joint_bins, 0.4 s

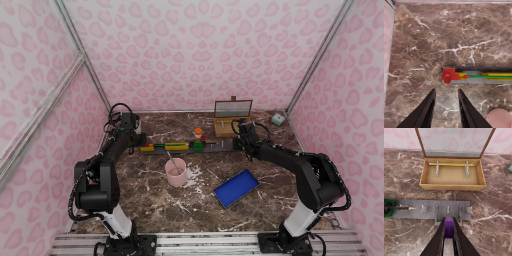R joints 20 100 61 -8 13 12, 438 -184 100, 69 2 -72, 3 -100 0, 14. L joints 2 100 72 -33 0 0, 429 319 120, 50 2 -86, 3 -100 0, 42. Camera -117 58 883, 63 0 -77, -1 -100 -1

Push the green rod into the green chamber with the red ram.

128 128 128 128 128 128 0 128 143 128 143 128 128 114
